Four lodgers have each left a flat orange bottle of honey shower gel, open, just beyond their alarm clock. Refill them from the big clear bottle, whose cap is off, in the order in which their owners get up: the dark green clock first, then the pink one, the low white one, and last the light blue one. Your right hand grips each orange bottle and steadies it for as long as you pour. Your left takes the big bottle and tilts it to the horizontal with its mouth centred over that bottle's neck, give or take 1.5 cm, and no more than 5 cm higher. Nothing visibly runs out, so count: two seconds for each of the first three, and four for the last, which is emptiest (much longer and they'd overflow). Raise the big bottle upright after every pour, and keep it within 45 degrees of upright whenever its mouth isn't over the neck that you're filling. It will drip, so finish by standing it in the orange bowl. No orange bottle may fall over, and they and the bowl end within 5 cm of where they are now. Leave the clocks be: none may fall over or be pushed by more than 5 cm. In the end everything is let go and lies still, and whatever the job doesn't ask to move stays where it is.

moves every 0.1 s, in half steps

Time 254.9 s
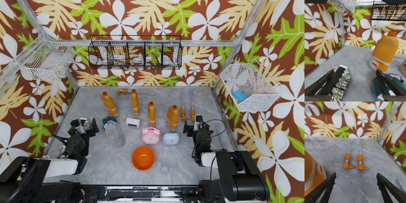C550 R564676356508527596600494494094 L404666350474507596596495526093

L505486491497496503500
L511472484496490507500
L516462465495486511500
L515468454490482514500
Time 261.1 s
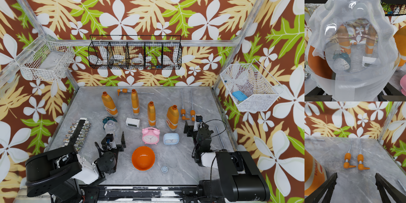C550 R564676355507528596600494494084 L450671335496507600600502504073

R467470468501486502492 L503416505507502498490
R461462469504484501500 L503402505507502498490
R463478475499484502500 L501426504
R454478473499482502500 L500434506497502510490
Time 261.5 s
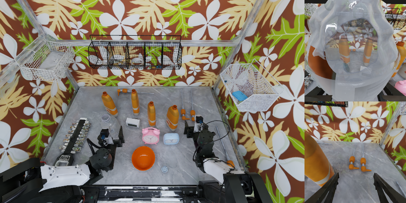C550 R560668352502523597600495499080 L450657335497502600600495503073

R446470471500480500500 L500434508497504512490
R426452467506476502500 L497420512498508508490
R417444469508474500500 L494412515501510502490
R414456474506474500500 L495422517501512502490
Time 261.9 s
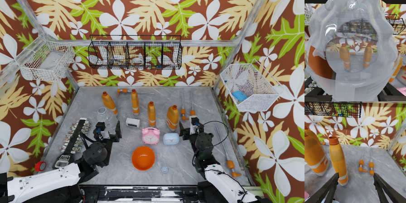C550 R547660346486517598599496515080 L448643338500501600600497501073

R418464482502478499500 L498432516501512504490
R432464490504484501500 L502444515499512504490
R433458496504484501500 L500442515502514501490
R430456499506484502500 L495436517505514497490
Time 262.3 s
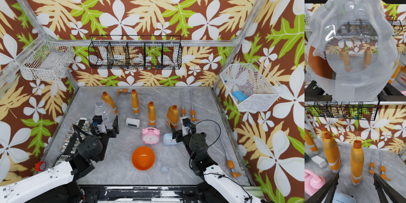C550 R534657343474518595596495528080 L447637341504503600600500496073

R425454500506482502500 L493432517507512496490
R423456502506482502500 L495430517508512494490
R420456503506482502500 L497432520508514494490
R416454504507482504500 L492432521510514494490
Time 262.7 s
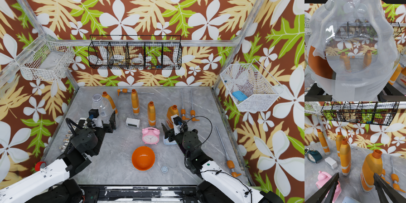C550 R521653342462517591592495540080 L445632344507504600600500493073

R443460505507488504500 L496440514510512494490
R442462509507488504500 L496442514510512494490
R433458511507486506500 L495438517512514495490
R409454513507480506500 L487434524512512495490
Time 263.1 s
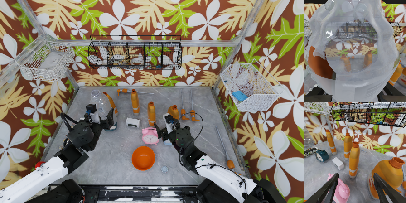C550 R511652343454519587588495547080 L442630348511506599599500489073

R433456509509486506500 L493436517514510494490
R434458513509486506500 L497438518514512495490
R425462515509484506500 L494440521514514495490
R408464518507480506500 L484436529514512495490
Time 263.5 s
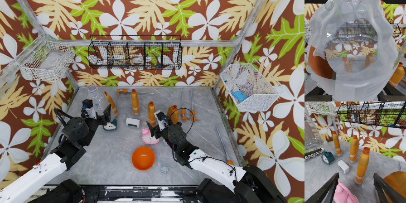C550 R501650345448519583584495554080 L439628352514506599599500486073

R402466519506478508500 L482430528516514494490
R403466521506476508500 L486428529518516496490
R405468522506478508500 L486430527518516496490
R404474526506478508500 L486432527519516497490
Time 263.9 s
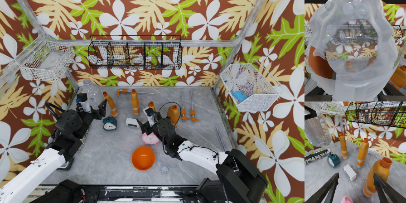C550 R487650349440520577578496562080 L434625358517506598598499483073

R404478526505478505500 L484432527519516497490
R410482527505478505500 L485432525519516499490
R413486530505478505500 L482430528521516499490
R412492532503478505500 L480430528523516500490
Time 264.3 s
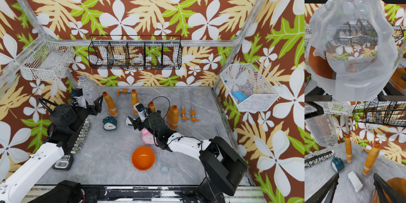C550 R475651355433520572573498569080 L429624363522507597598499478073

R421494530503480505500 L483434524523516500490
R422498535503482505500 L481436524522516502490
R424504537503482503500 L481428526526516503490
R433504534503484503500 L484424522527514501490
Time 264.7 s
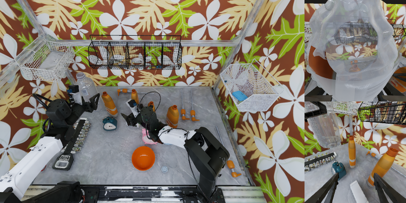C550 R464653362428520566567499574080 L423625368526509596597498474073

R434510538501484502500 L481426524528514504490
R436512538501486502500 L479430523528516504490
R444508537501488502500 L482430520528512504490
R452512531500490500500 L485434519526512503490
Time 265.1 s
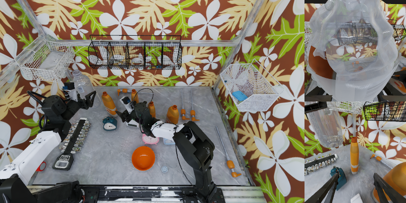C550 R455656367424519562563500578080 L418625372529509595596497471073

R457510528500492500500 L492432514526512505490
R459506528502494501500 L489432516528510505490
R465510524 L489434511526508505490
R472508519 L491438510526506505490
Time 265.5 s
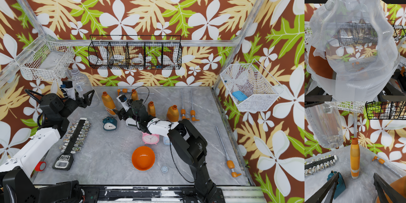C550 R450657371422518560561500579080 L416625374532508594595497468073

R474502518 L494438507524506504490
R477498516 L494438507523504506490
R477496516503498503500 L494440507523504506490
R479500515 L492442508523504506490
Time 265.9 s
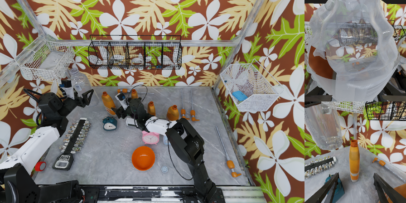C550 R447656374422518560561500579080 L414626376534508594594497466073

R477502515 L492446508521502506490
R480500511 L494446507522502504490
R483496508 L499442504522502504490
R489498503 L499438502524502504490
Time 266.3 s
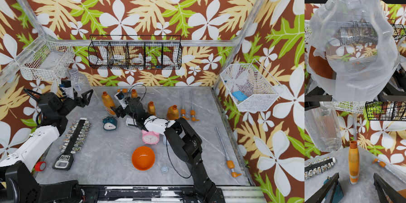C550 R446656375422517560561500579080 L413627376534509594594497466073

R489502503 L499438502524502504490
R489502501 L499438502524502504490
R489502503 L499438502524502504490
R491502502 L499444502521500506490
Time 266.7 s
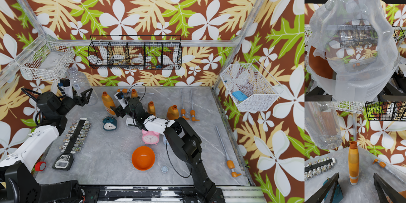C550 R446656376422517560561500579080 L413623376535505594594499465073

R494502498 L499460502515500504490
R497502497 L500478500508500502490
R497500497 L500492500
R497500497
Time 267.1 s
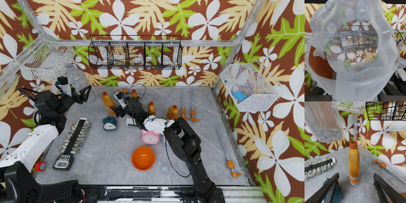C550 R445657376422517560561500579080 L413619377535500594594502465073

hold
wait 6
R487506509 L496522505496502507490
R473514515499502498500 L493540511492502512490
R458520526 L489558518488504520490
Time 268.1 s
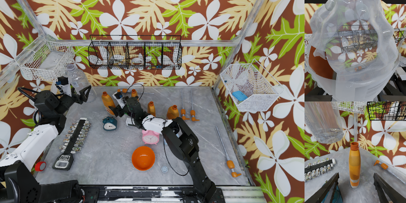C550 R442657377421516559560499580080 L412620377535501594593506465073

R452524531497502495500 L490574520485506523490
R454524533497502495500 L490582520484508527490
R459522536497504495500 L491586518485510531490
R471518531497504497500 L491586518485510533490
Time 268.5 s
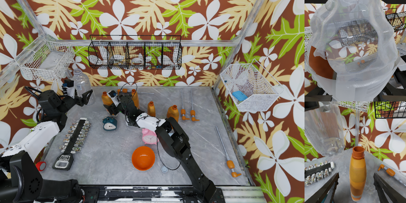C550 R433659382420516558559499581080 L410631381536512592591516462073

R479512525497504497500 L489588516484510535490
R494506515 L490590514482512536490
R502500509498504499500 L491592510481512538490
R507500504498504499491 L494590507479512538490
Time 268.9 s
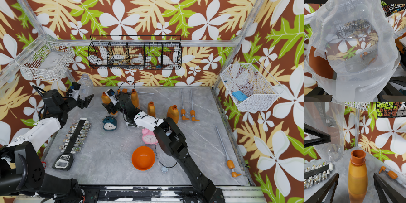C550 R430659384420516558559499581078 L407641384536525590585529457073

R507500504498504499491 L497588503479512538490
R507500504498504499490 L498578499477512537490
R507500504498504499495 L501572498477512537490
R507500504498504499491 L504566493476510535490
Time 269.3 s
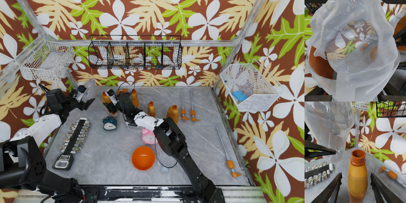C550 R431659384420516558559499581065 L405649385534538586577542451073

R507500504498504499494 L508564488475510532490
R507500504498504499460 L507564481470508533490
R506500502498504499460 L508562477466508534490
R504500501498502499473 L499550473464506540490
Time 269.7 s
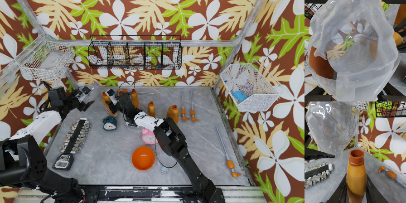C550 R431659384421516559560499580034 L404652385529550582567550445073

R504500501500502500481 L488542470463504544490
R504500501500502500481 L482534466462504548490
R504500501500502500481 L481530464459502551490
R504496501 L482526460455502552490
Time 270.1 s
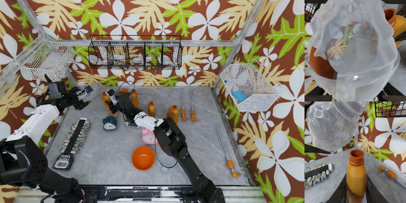C550 R431659385421516559560499580034 L401649383515564576554559440073

R504492499 L482520458453500551490
R502490499 L482514454453498551490
R502488499 L480510451451496551490
R504490499 L484506452451496551490
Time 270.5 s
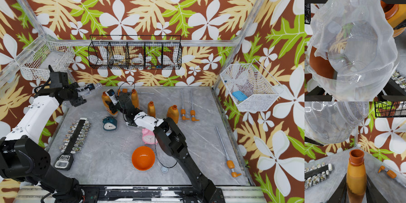C550 R431659385421516559560499580034 L398643382496574567539563433073

R502492499 L485500455451496551490
R502492499 L493498465459496545490
R504492499 L497496472464496540490
R504492499 L497512472472494528490
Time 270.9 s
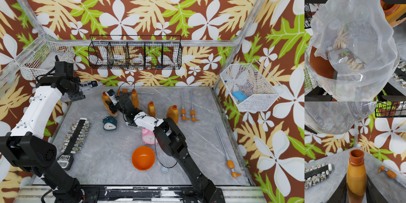C550 R431659385421516560560499580034 L398635382480577560526563427073

R504492499 L494524469477494516490
R502492501 L492536467477494508490
R502492501 L493536471480496505490
R502492501 L496532476482496504490
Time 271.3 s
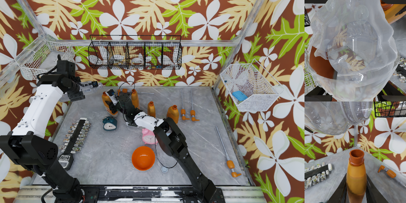C550 R431659384422516560560499580034 L398635381477579557525562425073

R502492501 L499530481484498504490
R500494500 L499530481487498503490
R500492500 L498528483487498503490
R500494500 L498528485487498503490
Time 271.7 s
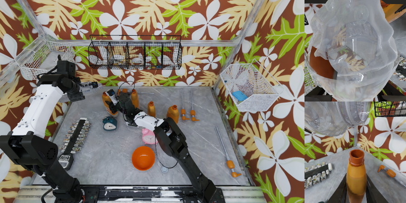C550 R431659384422517560561499580034 L397635380476580556525560424073

R500492500 L500526485489498501490
R500494500 L503522490491498502490
R500494500 L504516495
R500494500 L504506499
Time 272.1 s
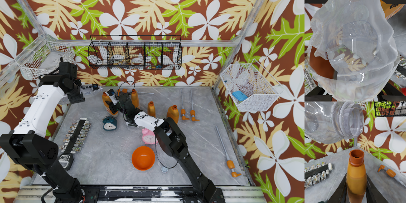C550 R431659384422517560561499580034 L397638378474582552525557422073

R500494500
R500494500
R500494500
R500494500
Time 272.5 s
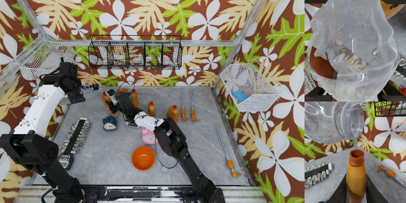C550 R431659384422517560561499580034 L397638378474582552525557422073

R500494500
R500494500
R500494500
R500494500
R499494502
R499494502 L502508507510502486490
R499494502 L503516513520504472490
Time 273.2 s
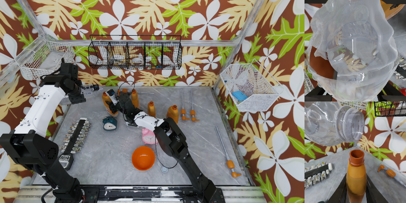C550 R431659384422517560561499580034 L398639378475582551525557422073

R498494499 L509520519529506460490
R498494499 L511496528542506453490
R499494502 L518484532548508453490
R499494502 L524482540549510449490
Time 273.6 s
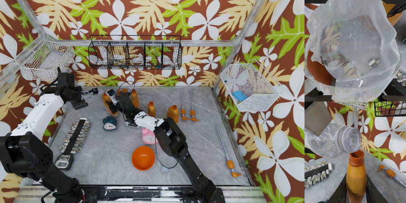C550 R431659384422517560561499580034 L399651379493581558538556427073

R499494502 L529480539550510447490
R498496499 L533476540550510445490
R499494502 L534474536549510443490
R499494502 L536468535547510442490
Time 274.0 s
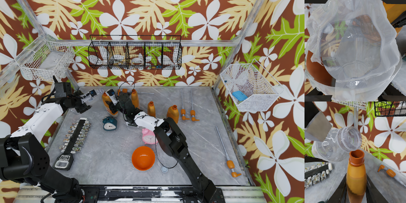C550 R431659384422517560561499580034 L401658381510573568551555433073

R499496502 L540464529543508441490
R498496499 L541458524541508441490
R498496499 L530438519539508447490
R499494502 L514420516540508453490
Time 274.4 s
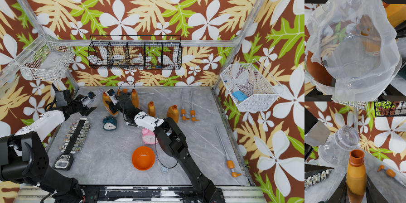C550 R431659384422517560561499580034 L405664382528561574567544440073

R499496502 L505406514539510455490
R499496502 L499404510537510456490
R498496499 L503412505531510469490
R500496500 L506418502529510471490
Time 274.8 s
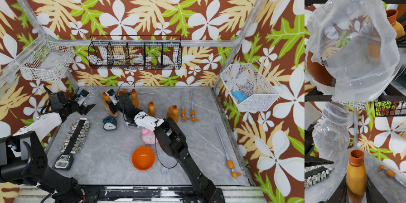C550 R431659384422517560561499580034 L404660383536549579575535444073

R499496502 L509420498527512470490
R499496502 L505426495524512471490
R500496500 L499424496524510473490
R498496499 L499424496524508473490
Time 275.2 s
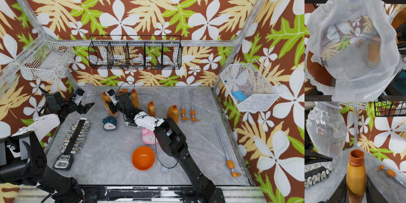C550 R431659384422517560561499580034 L403657383542541581579526445073

R500496500 L502430494520508479490
R499496502 L504436495521510485490
R499496502 L505440495521510493490
R498496499 L505444495519510497490
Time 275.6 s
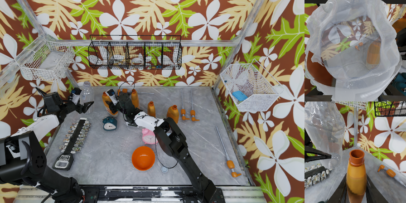C550 R431659384422517560561499580034 L403655383545537581581521446073

R498496499 L504448495519508499490
R500496500 L504450495519508499490
R499496502 L504454495516508500490
L503464497512506501490
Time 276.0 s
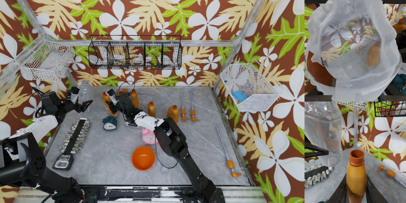C550 R431659384422517560561499580034 L403651383547532582580523445073

L502482499506504500490
L500494500
hold
L498502501
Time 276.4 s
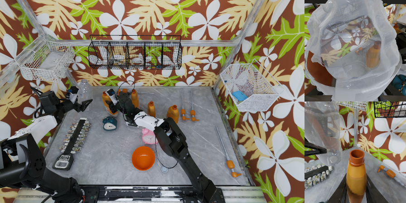C550 R431659384422517560561499580034 L404648382549529582579525444073

L498504501
L498502501
L498502501
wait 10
R499490498 L501482498501500498490
R497478495 L504462495502502494490
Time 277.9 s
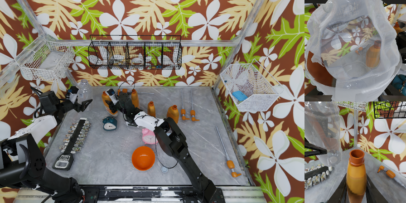C550 R431658385422516560561499580034 L404648382549530582579524444073

R494480492 L508446492503504490490
R491488487 L512432487506504487490
R485498479 L520424481506508485490
R481502472 L523420477505510483490
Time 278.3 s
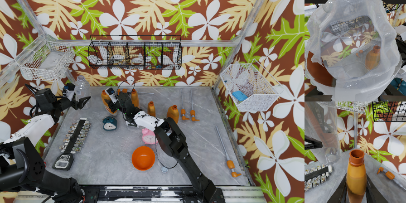C550 R431656385422515560561499579034 L404640381550526583580522445073

R477508469 L525418478505510483490
R479514469 L525418476503510482490
R485518477 L530418475503512482490
R494524486 L532416474503512482490
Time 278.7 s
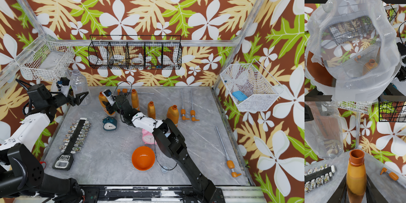C550 R428656382421515560560499580034 L406628379553520582580518443073

R499522489 L536416473504514485490
R498520491 L539418471502514484490
R499522489495500496540 L543422472504514485490
R499524489495500496540 L545426473502514484490
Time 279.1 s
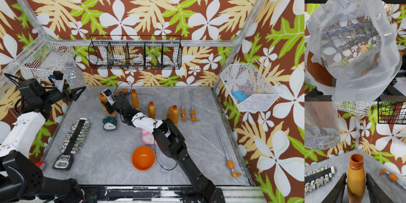C550 R428655382421513560560498580059 L409616377557514581580515442073

R504518486495500496534 L551432472502516486490
R509522482493500494507 L556434476504516486490
R523522475492502492500 L560444477503516488490
R536520468490502491500 L562452479503516488490
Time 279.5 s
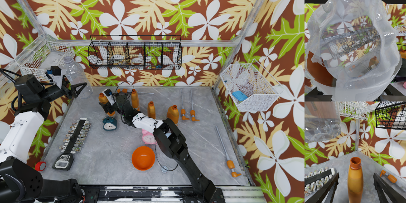C550 R428653381421510560561498580079 L414608374561510579578512438073

R553512458490506491500 L563464482503516490490
R566506454489510493500 L564474484503514490490
R578512451488516492500 L564480486502514492490
R582516450486518492500 L563486490504514493490
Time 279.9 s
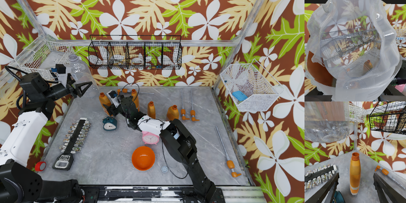C550 R439649374424510564564498577079 L424605373568508573573508432073

R569526459486516492500 L550492493504510495490
R568534456484516489500 L547500496502508494490
R573542454482518489500 L547508496501506496490
R578550449481518486500 L549512497499508496490
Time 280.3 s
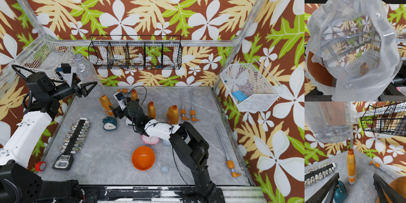C550 R450646369429512570570499571079 L431605372572506570569507428073

R581546445483518487500 L549516497499508496490
R581544445482520489500 L548516499501508496490
R584550444482520489500 L548520501501508496490
R559552458482516489500 L537518502
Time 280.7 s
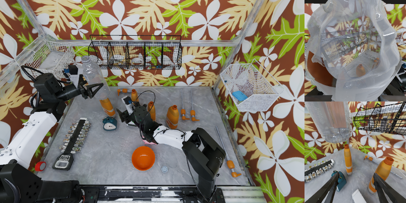C550 R462645362436513576576500565079 L438606371575505566566506425073

R563556459483516487500 L534520503
R570562457481518485500 L538526504499504498490
R585570447479520484500 L547532502499506498490
R565562458481516485500 L538528504499506498490
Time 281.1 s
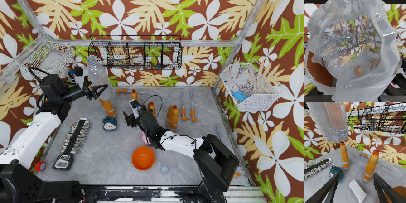C550 R472644357442514580581501558079 L444607370577504563563505423073

R567564458481516485500 L538530506499506498490
R574572456479518484500 L540534507497504497490
R587582447478520482500 L546540506497506497490
R593576449480522482500 L553548504496508499490
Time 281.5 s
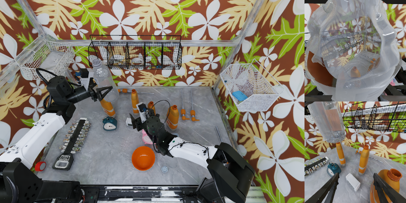C550 R482644351449515585586501551079 L449610370580504561560505420073

R594572451479522484500 L552548506496508499490
R586576457479520484500 L546544506496506499490
R588580460479522484500 L551546504498506499490
R593584463480524482500 L555550503499508498490
